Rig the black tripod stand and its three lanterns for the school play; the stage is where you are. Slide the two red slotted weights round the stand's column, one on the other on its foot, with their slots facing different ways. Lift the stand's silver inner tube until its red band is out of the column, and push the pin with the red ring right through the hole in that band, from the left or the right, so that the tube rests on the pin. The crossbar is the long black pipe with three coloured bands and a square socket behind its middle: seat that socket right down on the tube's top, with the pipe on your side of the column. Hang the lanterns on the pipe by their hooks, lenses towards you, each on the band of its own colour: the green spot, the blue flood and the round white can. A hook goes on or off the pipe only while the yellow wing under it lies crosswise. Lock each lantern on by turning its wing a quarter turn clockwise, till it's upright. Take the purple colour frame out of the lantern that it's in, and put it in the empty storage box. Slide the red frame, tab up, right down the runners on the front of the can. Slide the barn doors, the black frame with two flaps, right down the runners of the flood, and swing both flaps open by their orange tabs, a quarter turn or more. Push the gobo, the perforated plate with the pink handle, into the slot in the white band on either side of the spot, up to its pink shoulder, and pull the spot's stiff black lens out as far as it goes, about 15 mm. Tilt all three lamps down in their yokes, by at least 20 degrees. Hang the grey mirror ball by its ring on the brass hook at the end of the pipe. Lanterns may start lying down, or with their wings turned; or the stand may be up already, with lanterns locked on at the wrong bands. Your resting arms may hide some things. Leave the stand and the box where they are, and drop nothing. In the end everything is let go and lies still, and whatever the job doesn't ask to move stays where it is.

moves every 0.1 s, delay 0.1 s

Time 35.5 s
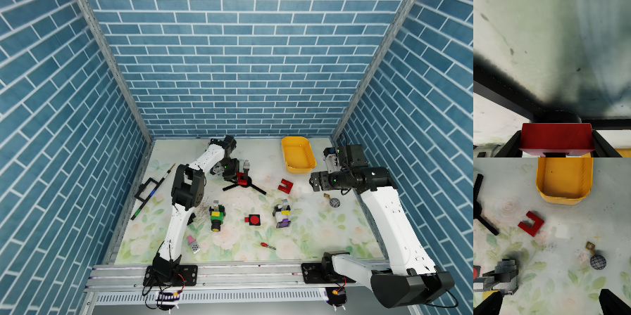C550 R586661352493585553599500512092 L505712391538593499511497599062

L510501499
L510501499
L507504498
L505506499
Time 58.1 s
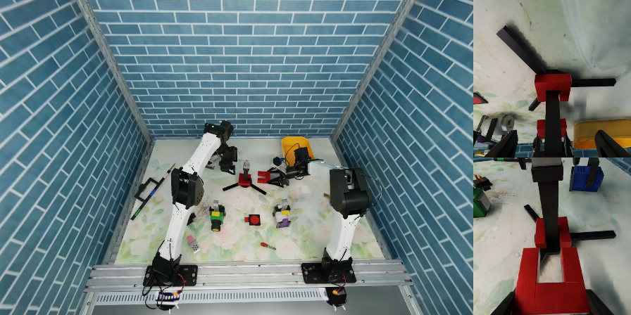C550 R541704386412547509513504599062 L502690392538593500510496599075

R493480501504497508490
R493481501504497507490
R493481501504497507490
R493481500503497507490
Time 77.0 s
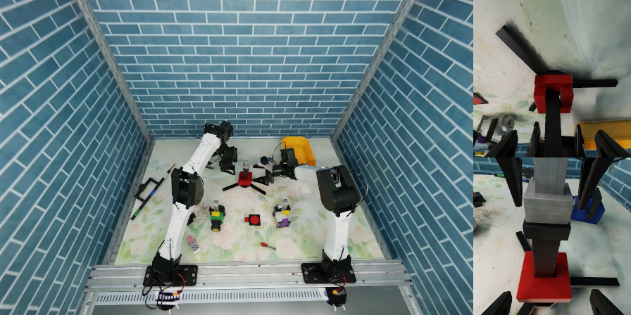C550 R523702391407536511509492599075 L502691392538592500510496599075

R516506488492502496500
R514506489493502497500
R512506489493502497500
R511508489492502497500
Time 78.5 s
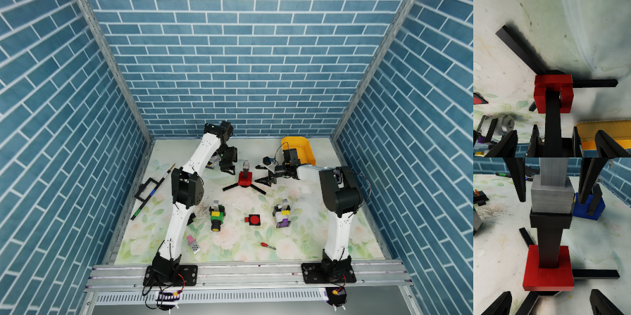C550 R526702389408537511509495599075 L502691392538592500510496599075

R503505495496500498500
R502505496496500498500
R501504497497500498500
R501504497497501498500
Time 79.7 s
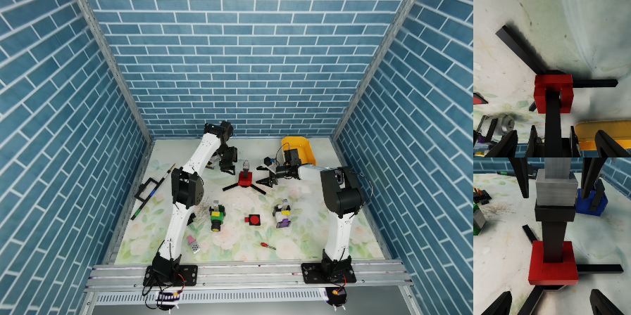C550 R527702388408538510509497600075 L502691392538592500510496599075

R501504499
R500503500
R500502500
hold
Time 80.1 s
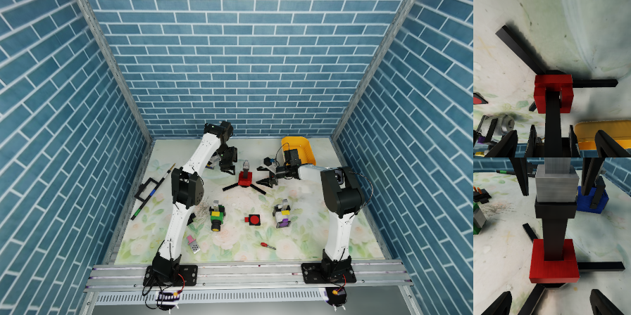C550 R528703387409539510510498599075 L502691392538592500510496599075

hold
R500493500500500499495 L499498496
R501485500499500499495 L499497492
R502466501500500497485 L499490481
R502449503500500496487 L500475475505501498500
R503435504501500495479 L501458459508500497492
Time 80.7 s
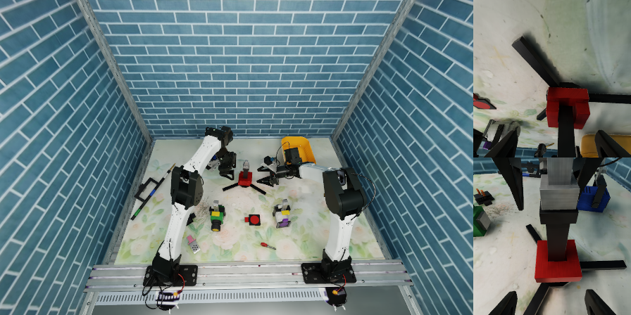C550 R528699387409541509510501599062 L500697386535593492510505599075

R504431501500499494485 L503451447510500496492
R505442497497499494482 L505455433509500496488
R506454494495500494489 L507460430508500496492
R497479494493500494492 L507471446513512494493
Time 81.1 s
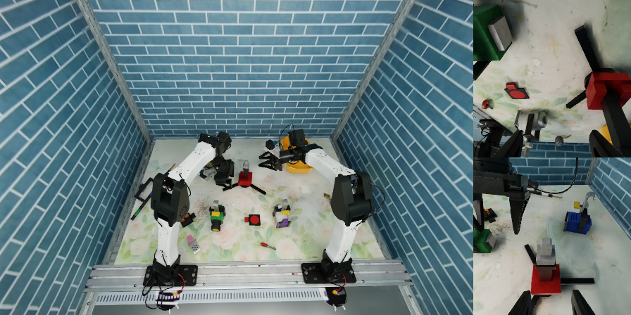C550 R528675390411544511510495599037 L498686365536593493512503599063

R487496495494500495500 L507480463518524492500
R484506499496500497500 L508487478522533491500
R482511500496500498500 L508491483524539490500
R488509504497500499500 L510490484526543489495
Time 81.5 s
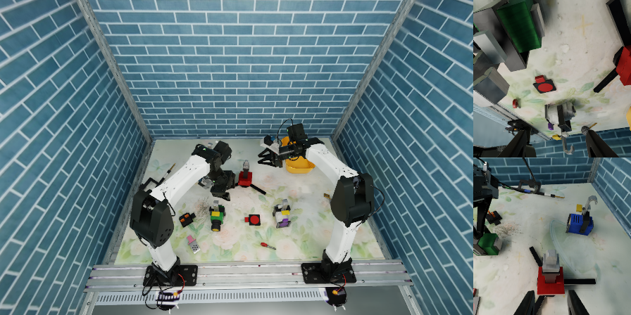C550 R526670388412548509509498600032 L498681350538592496531491594058

R493509507 L512488482527546488495
R496508507 L513488481528547487495
R496508507 L514489482528547486500
R496507507 L514491482529547486500
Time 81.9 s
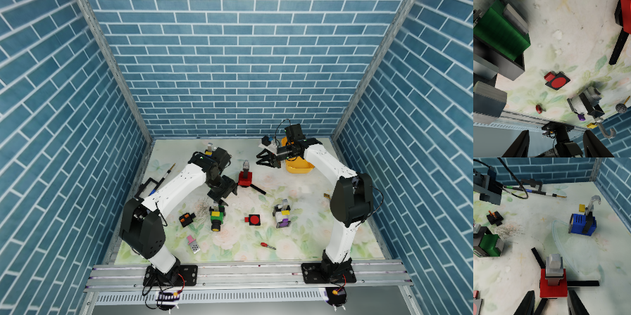C550 R525671387413548509509499600032 L499682342544590497565471570052

R496508507 L515491482529547486500
R496508507 L517492483531547486494
R496508507 L517493484531547485494
R496508507 L518495484532547484495
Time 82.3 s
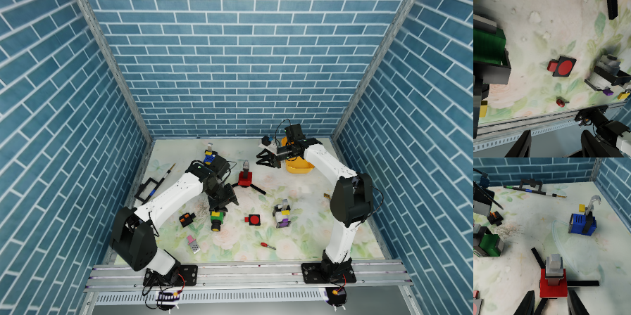C550 R525671387413548509509499600032 L500683334550587495584454529048

R496508507 L519496485532547484500
R496506507 L521497485534548483500
R497504505 L522497486535548482500
R497500502 L523499486535548481494
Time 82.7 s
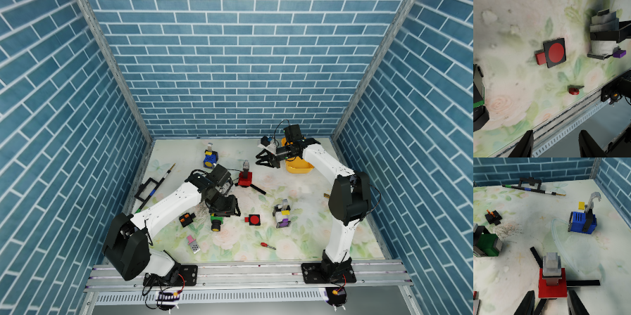C550 R525673388413549508510500600032 L502687327555583491581445480045

R498498501 L524500486536547480494
R498498501 L526501486537548479494
R498498501 L527502486538548478500
R498498501 L530503487538548477500
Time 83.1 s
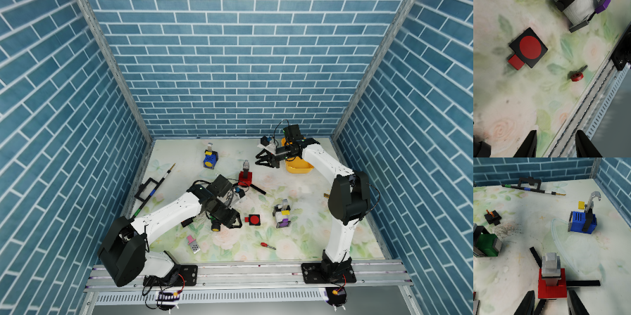C550 R524673388413549508510500600032 L504694320559580486555448435038

R499498501 L532505487539547476500
L533505488538545475495
L533506489537543475495
L534506492533538476500
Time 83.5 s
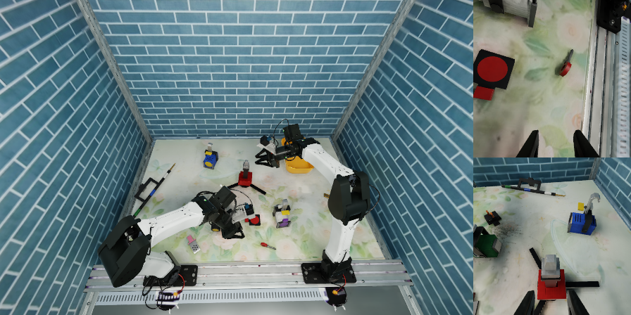C550 R524673389413548508509500600032 L508701314563576481513466407034

L534507492530535478500
L535506494523526481500
L536505495518518484500
L533500498512511486500
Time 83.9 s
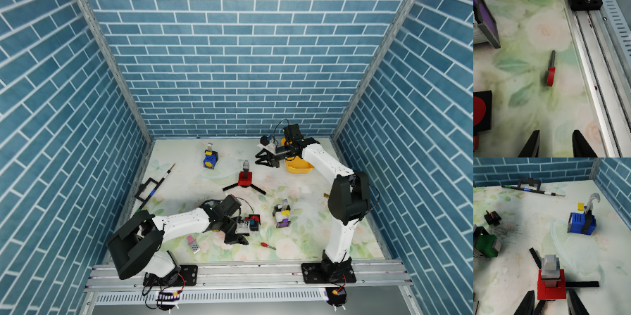C550 R524672389413548508509500600032 L514709310565573478481487403033

L529497501509507488500
L522493504507504490500
L517491504506502491500
L514490503505502492500
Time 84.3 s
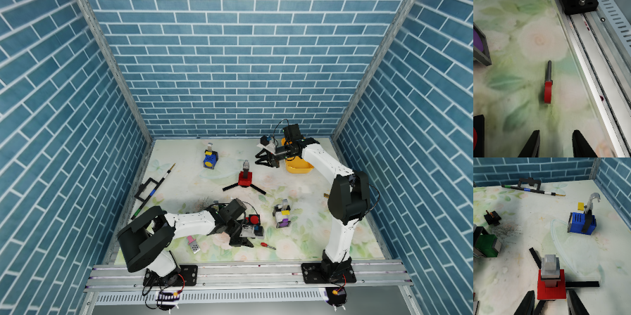C550 R524673389413548508509500600032 L519712309567571477474493404033

L511490503504502493500
L510491502504502494500
L510491502503502494500
L509492501503502494500
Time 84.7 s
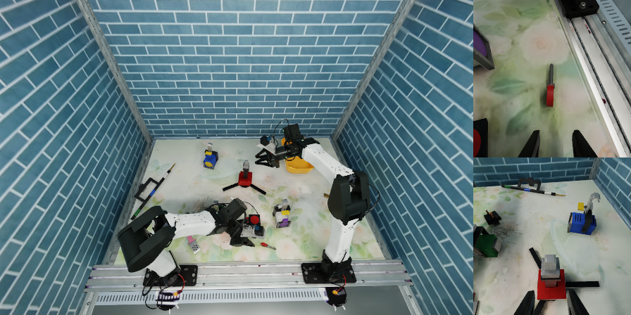C550 R524673389413548508509500600032 L520712310568570478474495404033

L509491502503502494500
L509492502503502494500
L509492501503502494500
L509492501503502494500
L509492501503502495500
L509492501503502495500
L509492501503502495500
L509492501503502495500
L509492501503502495500
L509492501503502495500
L508492502503501495500
L507493502502501496500
L505494501502501497500
L504495500
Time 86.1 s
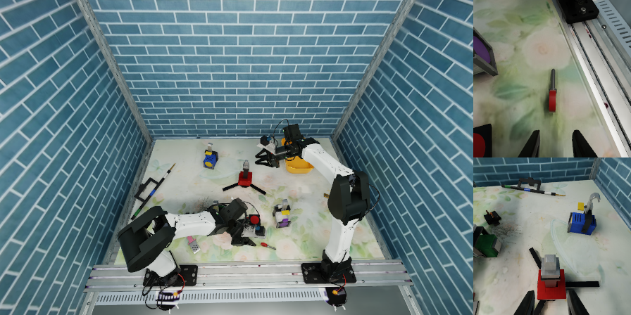C550 R524673389413548508509500600032 L521711310570568478473497404033

L503496500
L503496501
L503496501
L503496501
R494503500 L506500502499501498494
R488506500 L510505502497502499494
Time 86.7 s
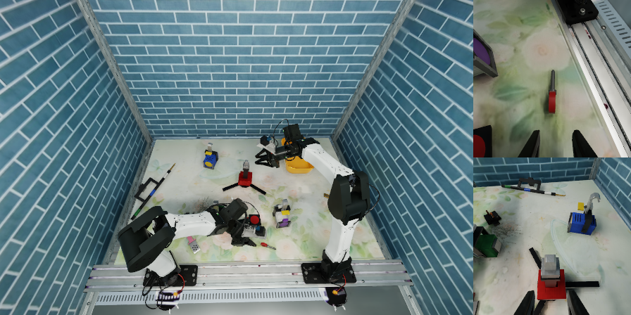C550 R524673389413548508509500600032 L522711310570568478473498404031

R481510501 L515509500497502499494
R477514502 L521508499497502497500
R481516502 L521502499499502495500
R487515503 L520498500500501495500
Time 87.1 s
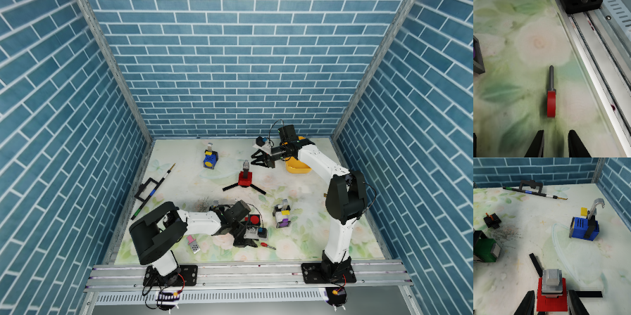C550 R518674389412547507507499600032 L523717309567570475471494404025

R494512503499503499500 L516493502500500495500
R498510502498503499500 L513491502500500495500
R499510500498502499500 L510491503500499496500
R499510499 L508492502499499497500
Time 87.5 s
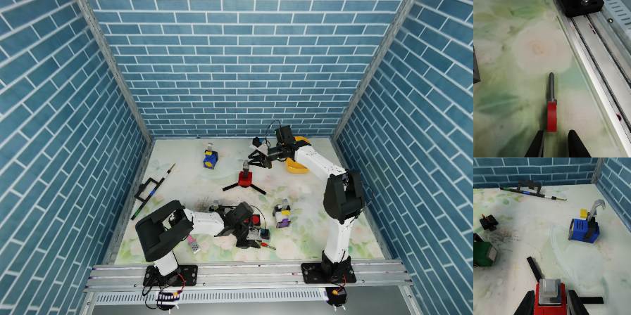C550 R516675390412547508508498600032 L526718309568569475470495405025

R500510499 L507493502
R500510498498501498500 L506493502
R500510498498501498500 L506493502
R500510498498501498500 L506493502
R500510498498501498500 L506493502
R500510498498501498500 L506493502
R500510498498501498500 L506494501
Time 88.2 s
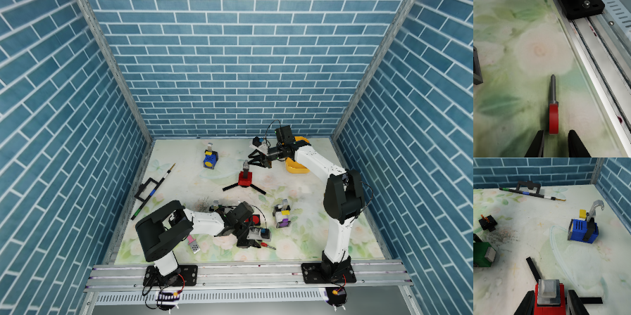C550 R516675390412547509509498600032 L527717309569568475471495404025

R500510498 L504496500
R499507498 L502498500
R500503500 L501499499
R500501500 L501499499
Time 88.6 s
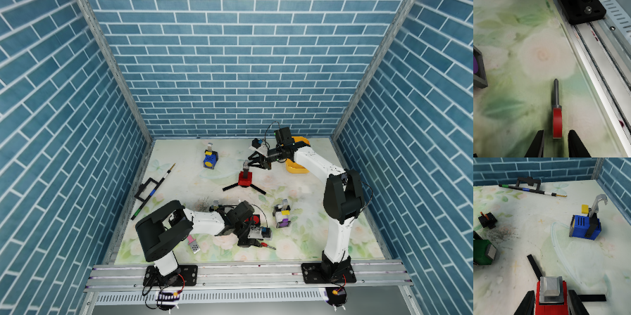C550 R516677389413549508509499600032 L528716310570567476471495404025

hold
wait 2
R497502501 L503501499
R494503501 L505503498
R493504501 L506505498
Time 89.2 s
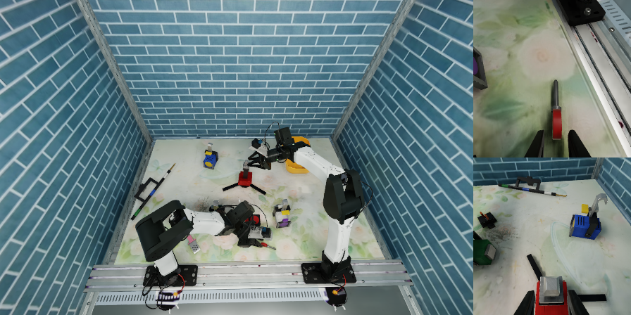C550 R516677389413549509509499600032 L528716310570567475471495404025

R492505501 L507505497
R492505502 L508505499
R494504502 L507504500
R496502502 L505502501
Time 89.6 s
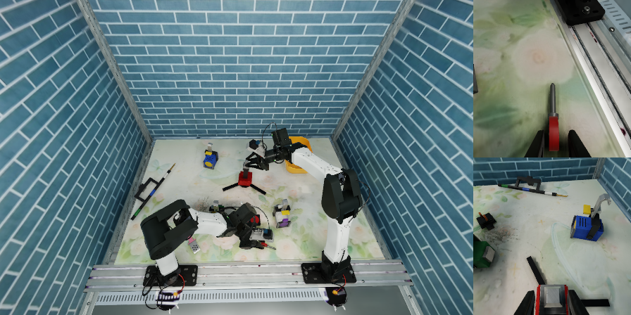C550 R513679389413549508509499600032 L530718308570567474470493405025

R498500501 L503501502
L502500502
L501501502
L500501502
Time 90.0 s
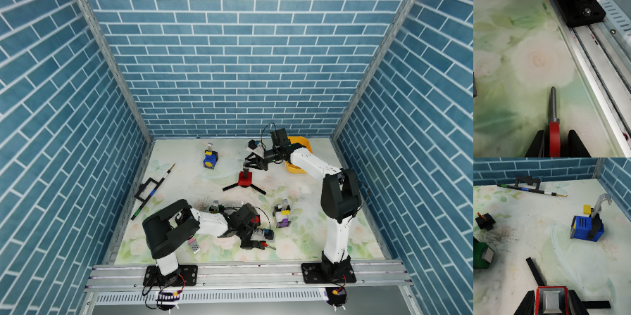C550 R513679390413549508509499600032 L531718308570566474470494405025

L500501502
L500501502
L500501502
L500501502
L500501502
L500501502
L500502502
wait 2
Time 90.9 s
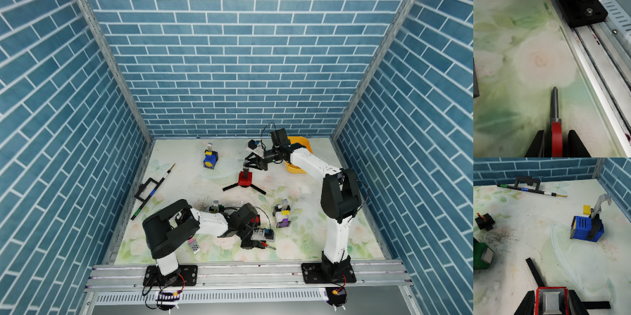C550 R512679390413549509509499600032 L531718308570566474471494405025

R500500500500500500469 L500501500501500500476
R500500500500500500469 L500500500501500500476
R500500500499500500487 L500500500500500500492
R500500500500500500486 L499500500500500500493
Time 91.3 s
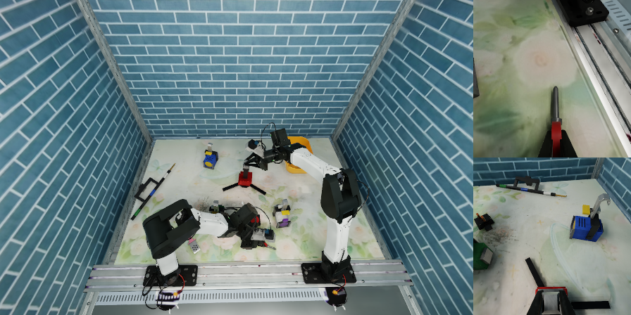C550 R513679390413549509510499600015 L531718309570567475471495404008

R500500500500500500486 L499500500500500500493
L499500500500500500493
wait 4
R500494499 L499492500
R500489499 L499483500
R500483499 L494465500501500499494
R500477499 L491447500503500498494
R501472499 L480431505506499496494
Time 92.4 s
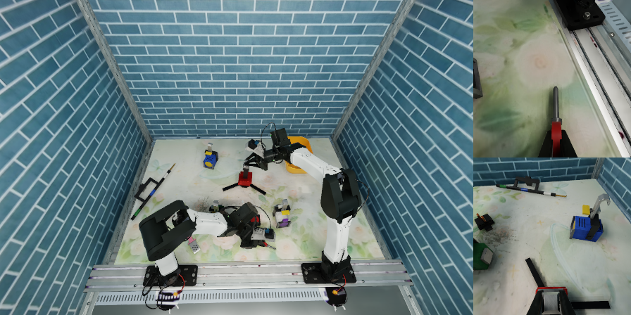C550 R513678390413549509510500599015 L530714308570567475471495404008

R501469499 L469426510508498496494
R501468498 L457433523509498497494
R501468498 L451441532509498499494
R501470498 L449455541508500499494
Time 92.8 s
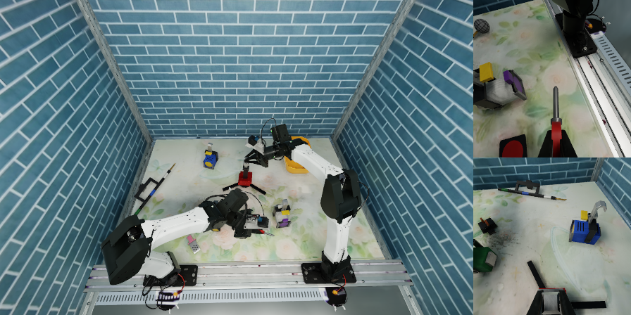C550 R512673390413549509510500599015 L523688315577562486476509403008

R501472498 L448463544507502499494
R501477498 L451473548507504497494
R501482498 L456478551508506496494
R501486498 L462489554508507495494
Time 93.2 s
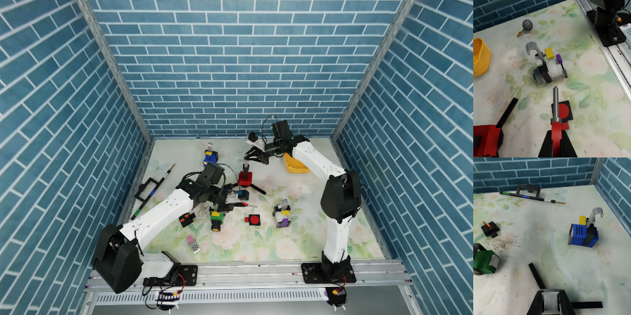C550 R512669390413549509510500599015 L508675337579561500484521403008

R501487499 L465494557508507493494
R501487499 L471498559509507492494
R501487498 L475500562510507491494
R501487498 L482504559511506490494
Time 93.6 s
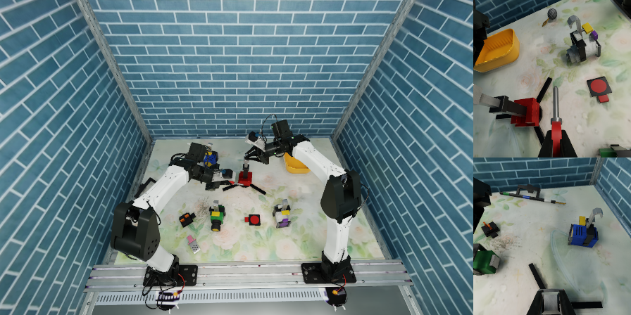C550 R512668390413549509510500599015 L495675361581559506485530406008

R501488499 L486507557511505490494
R501488499 L493510548511504490494
R501488499 L498509546512504490494
R501488499 L502508536511503490494
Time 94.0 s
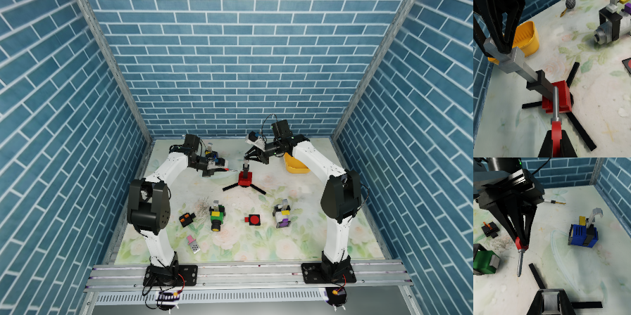C550 R512668390413549509510500599015 L490681381584554510486539409008

R501488499 L504506530510502490494
R501489498 L504502520508502492494
R501492499 L504500514506502493494
R501494499 L502498508502501494494
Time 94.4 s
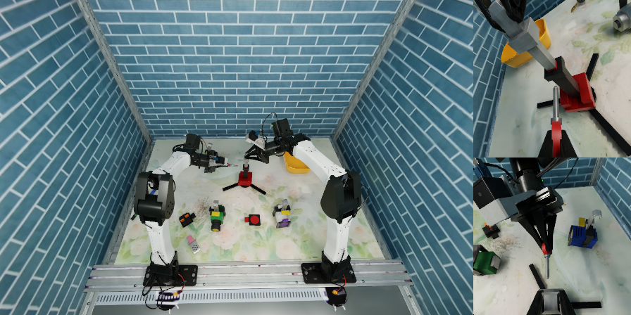C550 R512667390413549509510500599015 L491685390586548514487549414008

R501494499 L501497504500501495494
R501495499 L500497500499501495494
R500495499 L500497499498501496494
R500495499 L500498498497501496494
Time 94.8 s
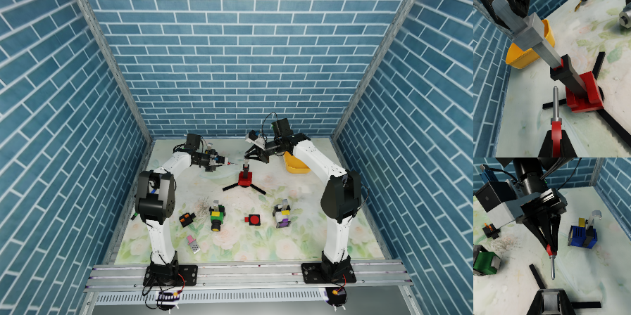C550 R512667390413549509510500599015 L491685392587546516488552415008

R500495499 L500499497497501496494
R501495499 L499499497497501496494
R501495499 L499499497497501496494
R500495499 L499500497496501497494
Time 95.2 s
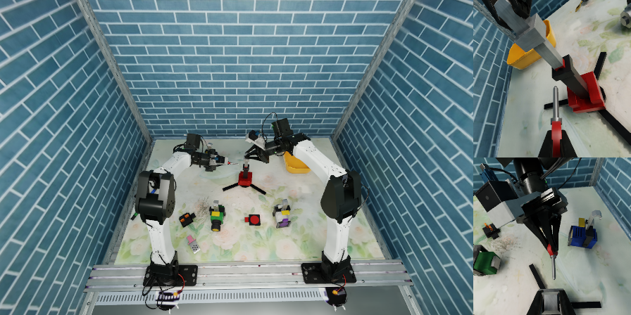C550 R512666390413549509510500599015 L492685392587546516488553416008

R501495499 L499500497496501497494
R500495499 L499500497496501497494
R500496499 L499500497496501497494
R500495499 L499500496496501497494
R500494499 L503501496496501496494
R500492499 L507502495495500496494
R501493499 L509502495495500496494
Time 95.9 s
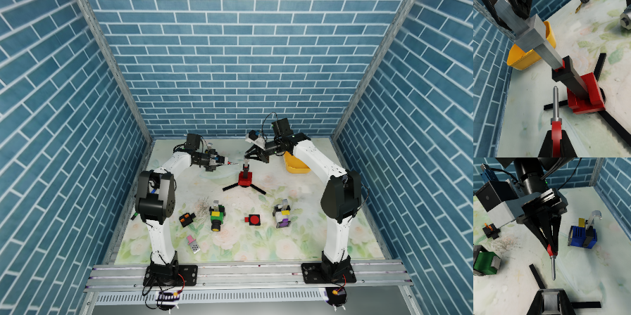C550 R512666390413549509510500599015 L492685392588545516488552416008

R501494499 L511504494496500497494
R500496499 L509504493496500497494
R500496499 L510504493496501498494
R500496499 L510503493497501498494
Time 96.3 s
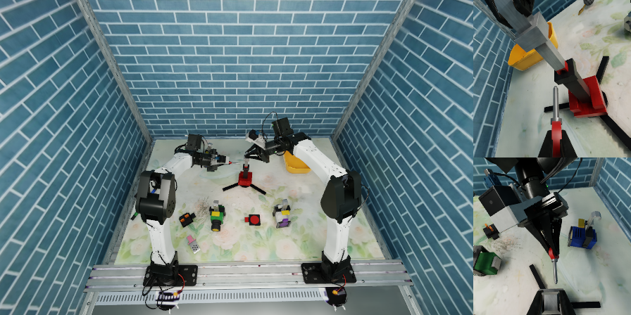C550 R513666390413549509510500599015 L493685393588544516490551414008

R500496499 L509502494
R500496499 L510502494
R500496499 L510503494
R500496499 L507503494
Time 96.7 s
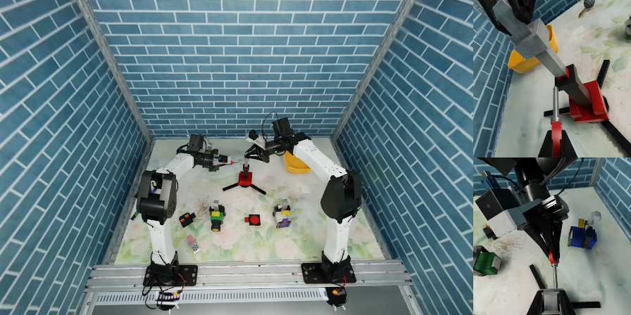C550 R513666390413549509510500599015 L496685392589543516490551414008

R500496499 L505504494
R500496499 L502505495
R500496499 L502504495
R500496499 L502504495
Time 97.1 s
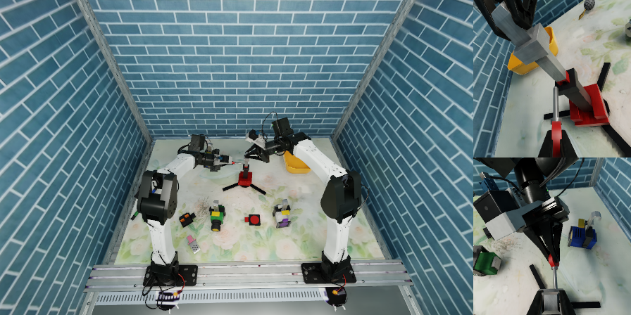C550 R513666390413549509510500599015 L497685392589543515491551414008

R500496499 L502505495
R500496499 L502505495
R500496499 L502505495
R500497499 L502505495
R500497499 L502505495
R500497499 L501504495
R500497499 L501503496
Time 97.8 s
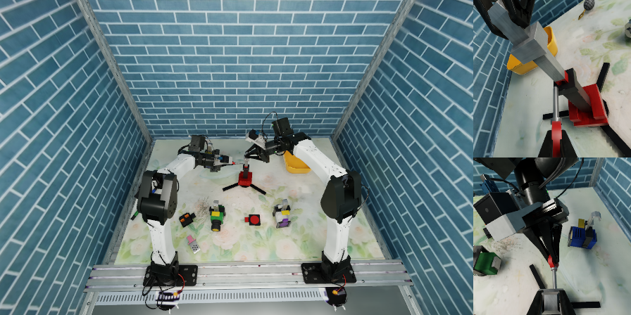C550 R513665390413549509510500599015 L497685392589543515491550414008

R500497499 L501503496
R500497499 L501502496
R500498499 L501502496
R500498499 L501502497
R500498499 L501502497
R500498499 L501502497
R500498500 L501502497
R500498500 L501502497
R500498500 L501501497
R500498499 L501501497
R500498500 L501501497
R500498500 L501500498
R500498499 L501500498
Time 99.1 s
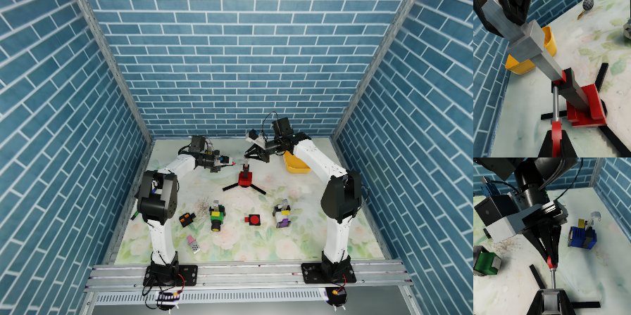C550 R513665390413549509510500599015 L497686391589543515491549413008

R500498499
R500498500
R500498499
R500498499
R500498500
R500498500
R500498499
R500498499
R500497499
R500497499
R500497500
R500497500
R500497499
R500497500
R500497499
R500497499
R500497499
R500497500
R500498500
R500497500
R500498499
R500497499
R500498499
R500497499
R500498500
R500498499
R500497499
R500497499
R500498500
R500498500
R500497500
R500497499
R500498499
R500498499
R500498500
R500498500
R500498500
R500497499
R500498500
R500498500
R500498499
R500498500
R500498500
R500498500
R500498499
R500498500
R500498500
R500498500
R500498499
R500498499
R500498500
R500498500
R500498499
R500498500
R500498500
R500498500
R500498499
R500498500
R500498500
R500498500
R500498499
R500498499
R500498500
R500498500
R500497500
R500498499
R500498499
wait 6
